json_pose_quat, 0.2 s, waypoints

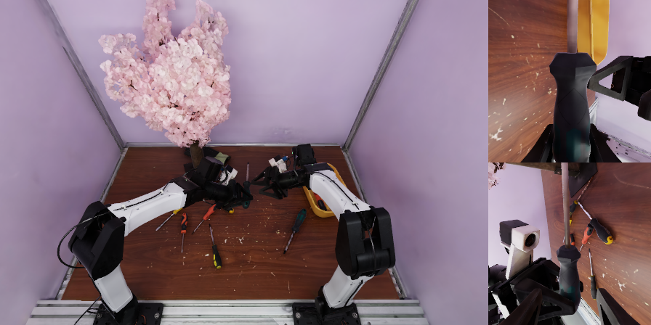R 357 -104 188, 13 85 -50, -6 -50 -86, 53. L 319 -59 163, 12 -81 -57, -4 -58 82, 31. Camera -125 -54 860, 66 0 -75, 0 -100 0
{"right": {"position": [0.357, -0.104, 0.188], "rotation": [0.497, -0.865, 0.059, -0.041], "gripper": 0.053}, "left": {"position": [0.319, -0.059, 0.163], "rotation": [0.460, 0.886, 0.009, 0.061], "gripper": 0.031}}

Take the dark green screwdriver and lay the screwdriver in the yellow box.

{"right": {"position": [0.370, -0.088, 0.182], "rotation": [0.497, -0.863, 0.063, -0.063]}, "left": {"gripper": 0.000}}
